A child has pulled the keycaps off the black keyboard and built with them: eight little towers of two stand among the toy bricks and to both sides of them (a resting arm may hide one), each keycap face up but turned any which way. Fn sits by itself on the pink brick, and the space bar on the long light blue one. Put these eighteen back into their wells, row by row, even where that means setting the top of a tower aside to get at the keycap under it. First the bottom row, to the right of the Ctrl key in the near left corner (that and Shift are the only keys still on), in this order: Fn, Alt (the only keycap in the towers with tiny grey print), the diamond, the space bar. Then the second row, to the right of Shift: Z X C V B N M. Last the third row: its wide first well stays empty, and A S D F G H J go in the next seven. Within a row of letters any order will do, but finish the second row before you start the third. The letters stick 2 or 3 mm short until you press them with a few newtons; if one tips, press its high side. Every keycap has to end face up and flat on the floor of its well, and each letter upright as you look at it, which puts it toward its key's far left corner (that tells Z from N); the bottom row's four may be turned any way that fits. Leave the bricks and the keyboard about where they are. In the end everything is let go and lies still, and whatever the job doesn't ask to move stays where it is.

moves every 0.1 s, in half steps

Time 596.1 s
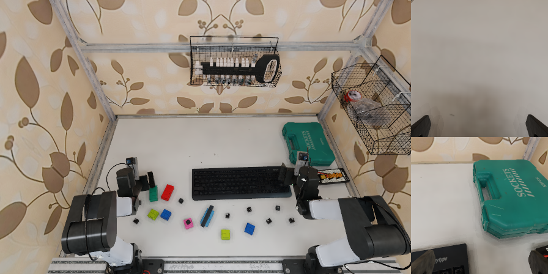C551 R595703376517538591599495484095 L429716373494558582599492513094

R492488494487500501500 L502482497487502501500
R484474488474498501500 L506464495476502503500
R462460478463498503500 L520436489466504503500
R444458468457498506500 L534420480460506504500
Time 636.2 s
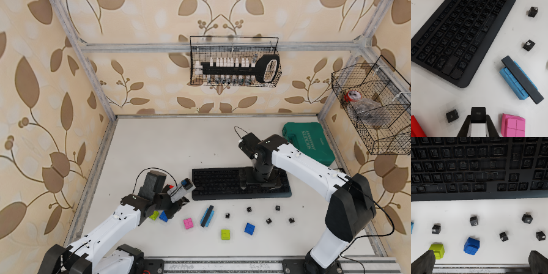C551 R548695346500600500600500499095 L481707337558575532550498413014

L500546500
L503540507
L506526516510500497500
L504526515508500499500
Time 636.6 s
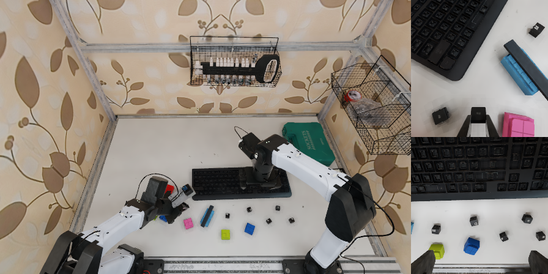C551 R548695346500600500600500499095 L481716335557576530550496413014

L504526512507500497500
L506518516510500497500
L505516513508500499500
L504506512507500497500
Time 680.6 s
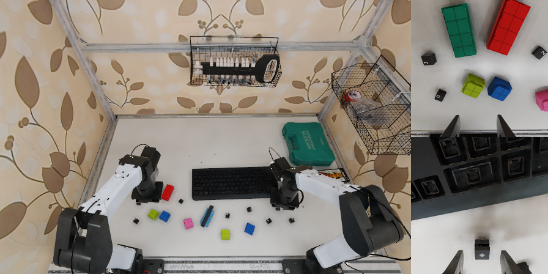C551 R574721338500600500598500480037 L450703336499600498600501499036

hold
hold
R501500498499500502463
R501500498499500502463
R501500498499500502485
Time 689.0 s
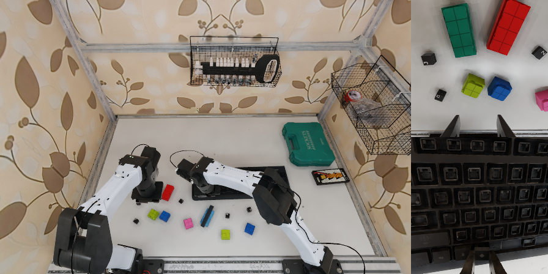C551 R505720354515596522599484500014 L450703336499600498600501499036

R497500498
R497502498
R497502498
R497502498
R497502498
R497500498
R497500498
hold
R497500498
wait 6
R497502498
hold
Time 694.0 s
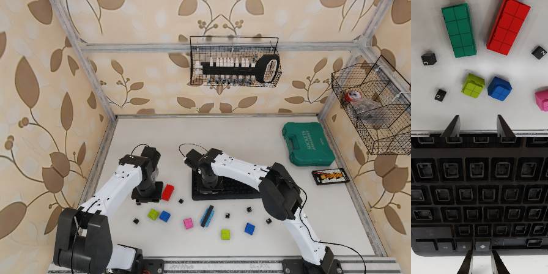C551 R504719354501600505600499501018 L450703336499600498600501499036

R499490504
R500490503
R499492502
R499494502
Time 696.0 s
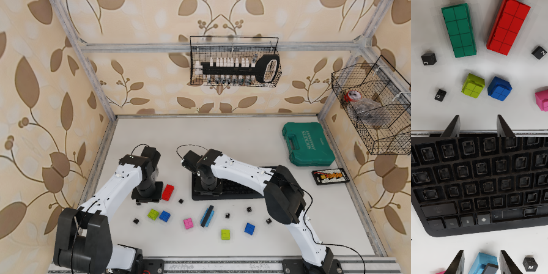C551 R503712347500600506599500487035 L450703336499600498600501499036

R496478419493540503500
R501496432490538500500
R505506445491536499500
R501504454493532500500
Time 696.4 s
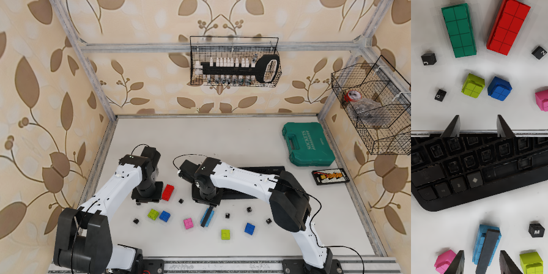C551 R502711337501600503596500471035 L450703336499600498600501499036

R501502461494526501500
R499500467496522502500
R499504474496520502500
R498506479496520502500
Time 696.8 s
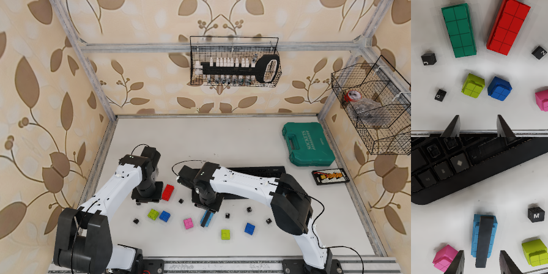C551 R502711333502600502593499463035 L450703336499600498600501499036

R497510480496518502500
R496510478496518502500
R498508479496514502500
R496502485498510503500
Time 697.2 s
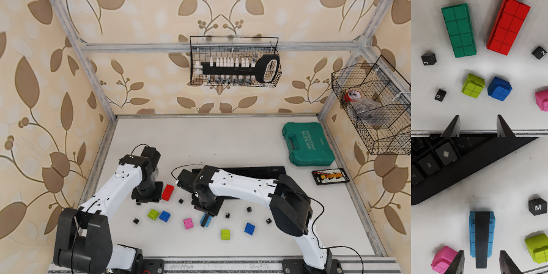C551 R502713330503600501589498455035 L450703336499600498600501499036

R497500490498506503500
R499498494498504503500
R499498494
R502500494
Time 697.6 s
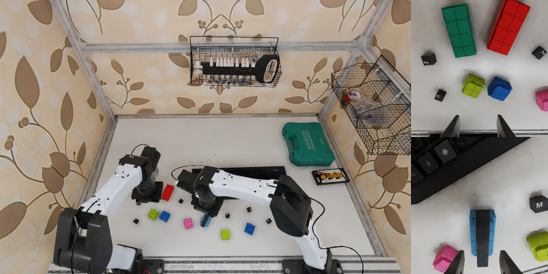C551 R502713330502600501589499454035 L450703336499600498600501499036

R502500494
R501500496
hold
hold
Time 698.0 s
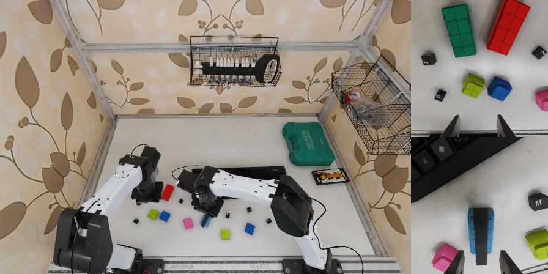C551 R502713329501600500588499453035 L450703336499600498600501499036

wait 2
R498508499
R498514496500498500500
R498520496
R497522493500496500500
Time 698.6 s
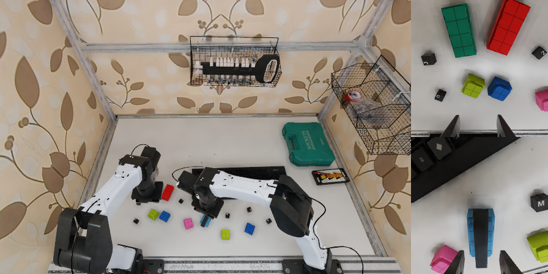C551 R502714329501600500588499453035 L450703336499600498600501499036

R496516495
R497518498
R496520499
R498522499
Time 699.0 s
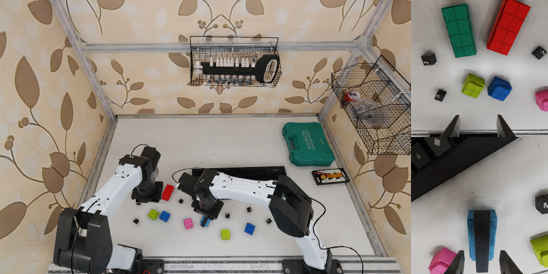C551 R501716329500600500589500454035 L450703336499600498600501499036

R500518500
R500516497
R498512499
R501512498
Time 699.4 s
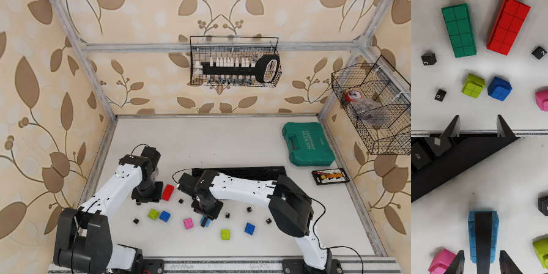C551 R501716329499600500589501454035 L450703336499600498600501499036

R502512497
R502512497
R502512497
R501510498
R503510500
R503510500
R503510500
R503510500
R503506500
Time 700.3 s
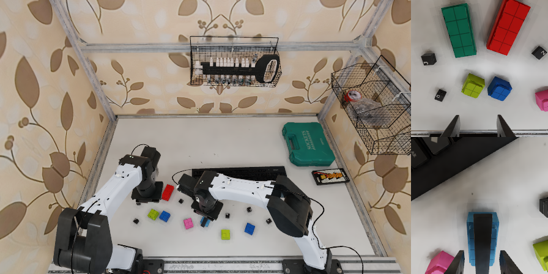C551 R501717328500600500589500454035 L450703336499600498600501499036

hold
hold
hold
R500500500500500500465
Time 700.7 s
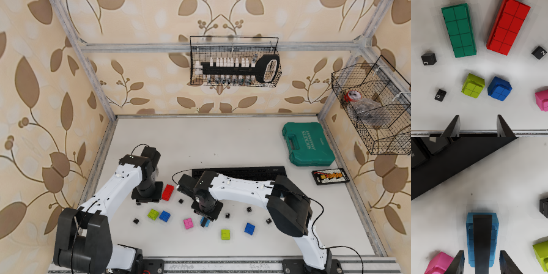C551 R501718328500600500589500455025 L450703336499600498600501499036

R500500500500500500465
R500500500500500500485
R500500500500500500488
R500500500500500500488
R500500500500500500488
R500486500
R500472500
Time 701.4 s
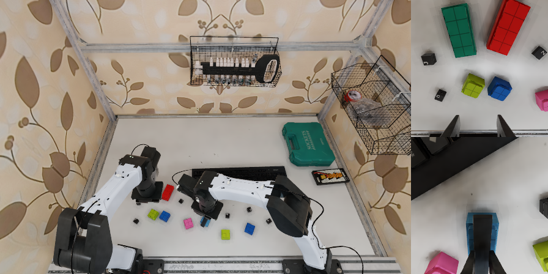C551 R501718328500600500589500455013 L450703336499600498600501499036

R500472500
R499474502
R496478502
R496480502
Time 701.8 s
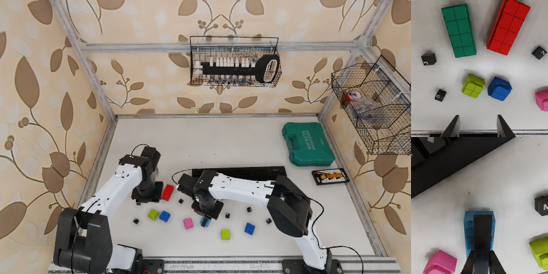C551 R502717328502600499589498455013 L450703336499600498600501499036

R496480502
R495480504
R495482504
R496486502
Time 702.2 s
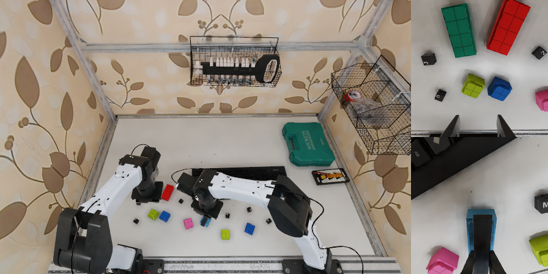C551 R501715328501600499589499455013 L450703336499600498600501499036

R499490502
R500492500
R500492500
R499492502
R499494502
R499494502
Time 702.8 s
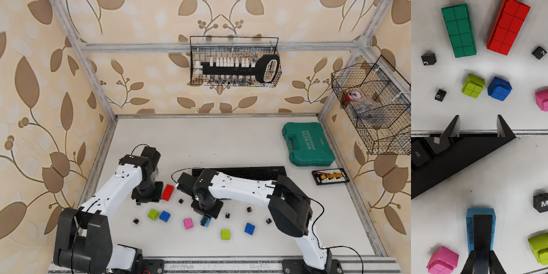C551 R502715328501600499589498455013 L450703336499600498600501499036

R499494502
hold
hold
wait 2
R500496503501488498490
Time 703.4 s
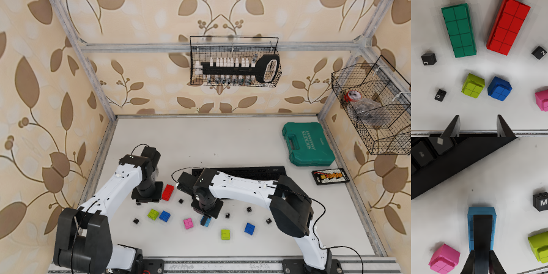C551 R501714328501600500589499455013 L450703336499600498600501499036

R504492505503474500490
R508486513506460499490
R513484519506452499490
R519486528508446499490
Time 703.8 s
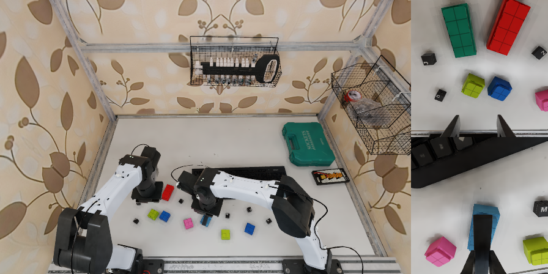C551 R501712329499600501596501472013 L450703336499600498600501499036

R524490532508444496490
R528494537509444494490
R529500535509442494490
R530502534509442494490
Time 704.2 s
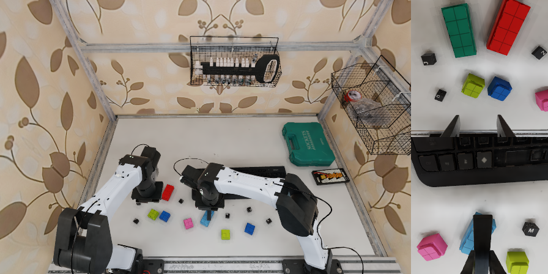C551 R504710333499600504600501499013 L450703336499600498600501499036

R530504534509440494490
R526506536510440493490
R525508537510440493490
R522510538509440494490
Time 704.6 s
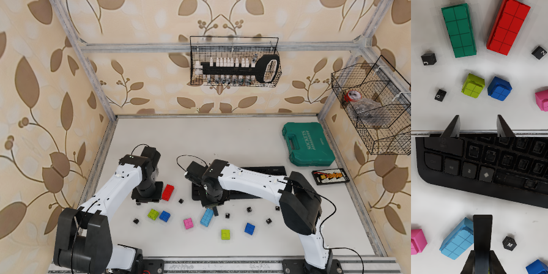C551 R508710337500600506596498527013 L450703336499600498600501499036

R522508538511440495490
R522508538511442495490
R519508538511442495490
R518510537511440495490
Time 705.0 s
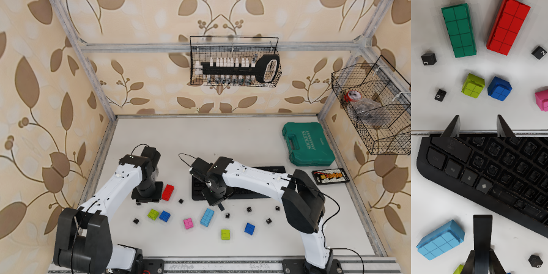C551 R511710341500600509585496553013 L450703336499600498600501499036

R517512539512440494490
R519514538512440494490
R517512539512442494490
R518514537510442493490
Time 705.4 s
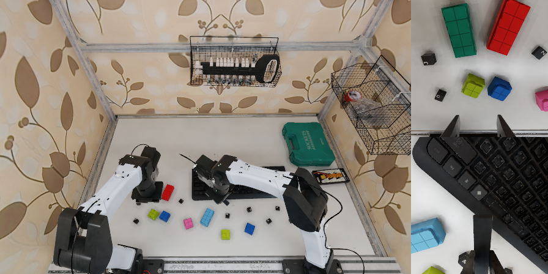C551 R514711345500599512566491574013 L450703336499600498600501499036

R515514538510442493490
R516518536510442493490
R516520536510442493490
R516522533510442493490
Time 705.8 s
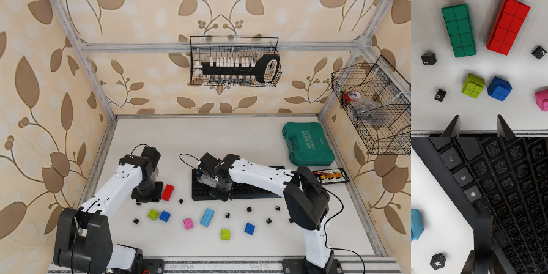C551 R516713349500599515546487588013 L450703336499600498600501499036

R510520531509446494490
R506518526508458496490
R502518521508462496490
R503520517508464496490
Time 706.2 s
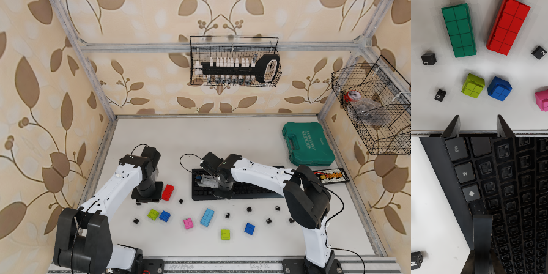C551 R518715352499598517522483596013 L450703336499600498600501499036

R504524515508462496490
R504522515508462496490
R501520516508462496490
R500514514507474497490
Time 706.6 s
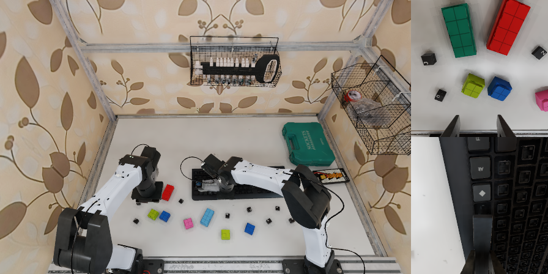C551 R519718352499598519505481598013 L450703336499600498600501499036

R498508513506484499490
R500508510504492501490
R500508507
R501508506
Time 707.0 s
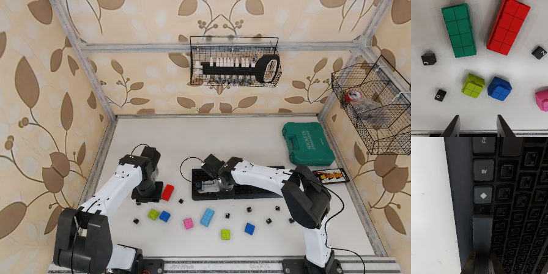C551 R518718353499598521497479598013 L450703336499600498600501499036

R501506506
R501506506
R501502506
hold
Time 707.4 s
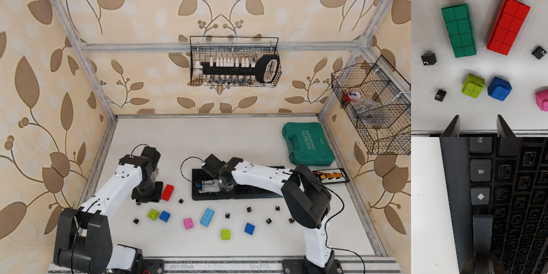C551 R519719354498598521498479598013 L450703336499600498600501499036

hold
hold
hold
R501506498498502499505
R502514501
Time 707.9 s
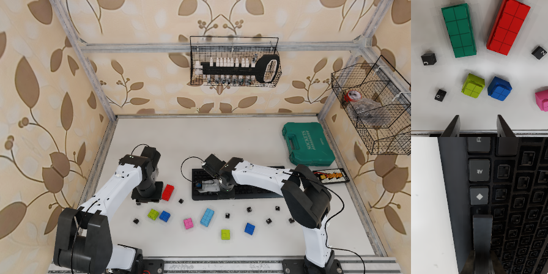C551 R519719354498598522498478598014 L450703336499600498600501499036

R502514501
R502514501
R503514500
R501514498
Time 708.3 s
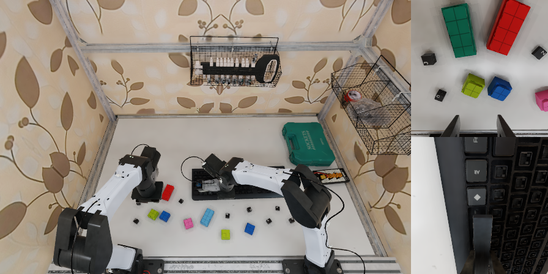C551 R519719355497598522498478598014 L450703336499600498600501499036

R502512497
R501512498
R502512497
R501510498
R501508498
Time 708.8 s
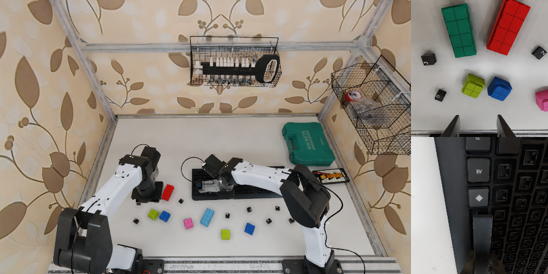C551 R519720354498598521498479598014 L450703336499600498600501499036

R501504498
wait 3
R500500497
R500502497
R501502496
R501502496
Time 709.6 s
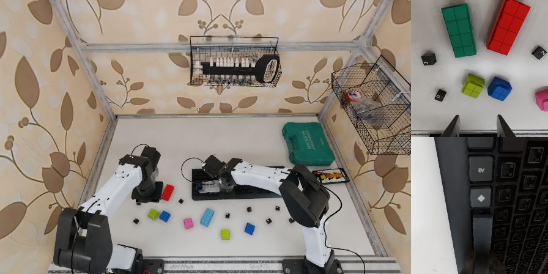C551 R519721354499598521499479598014 L450703336499600498600501499036

hold
hold
hold
hold
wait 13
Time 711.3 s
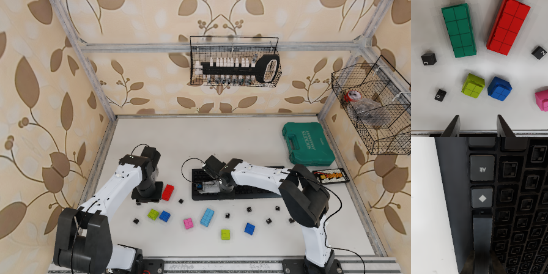C551 R519721354499598521499479598014 L450703336499600498600501499036

R500496500500500500514
R500496500500500500512
R500496500500500500508
hold
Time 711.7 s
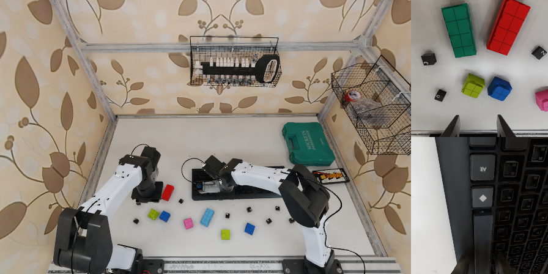C551 R519721354499598521499479598026 L450703336499600498600501499036

R500482500
R500468500
R497468500
R494470505
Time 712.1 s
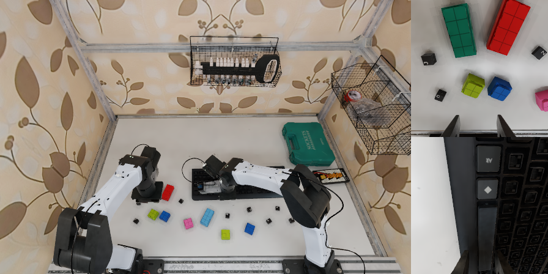C551 R520720353500598519498481598026 L450703336499600498600501499036

R490478507
R493484507
R490486507
R490486507
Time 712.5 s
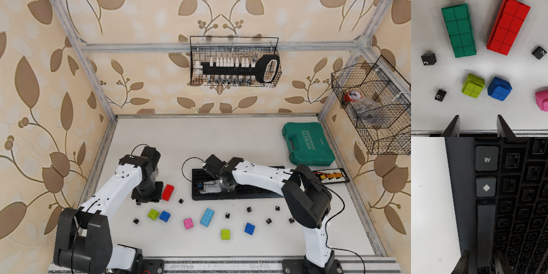C551 R520719353500598520498481598026 L450703336499600498600501499036

R490486507
R494490505
R496494502
hold
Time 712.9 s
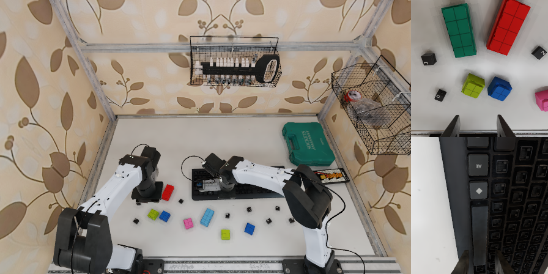C551 R519718354499598521499479598026 L450703336499600498600501499036

hold
hold
R500494497498512503510
R500488497497526505510
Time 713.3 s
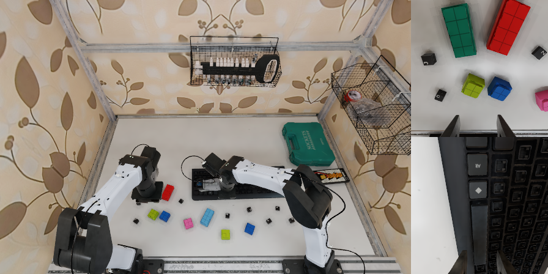C551 R519717354499598520501480598032 L450703336499600498600501499036

R500482493494540508506
R502478487493548510500
R505480476493554510500
R505482469490556510500
